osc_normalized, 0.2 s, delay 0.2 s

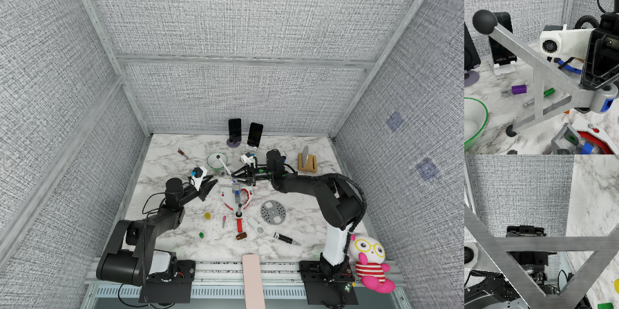R 335 54 166, -6 99 -14, 4 -14 -99, 28. L 322 147 166, 64 -75 -14, -75 -66 6, 25. Camera -100 82 882, 62 -2 -79, 0 -100 2

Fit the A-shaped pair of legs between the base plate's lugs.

[-0.001, -0.001, -0.004, 0.000, 0.000, 0.000, 1.00, 0.001, 0.001, -0.002, 0.006, 0.002, 0.003, 0.48]
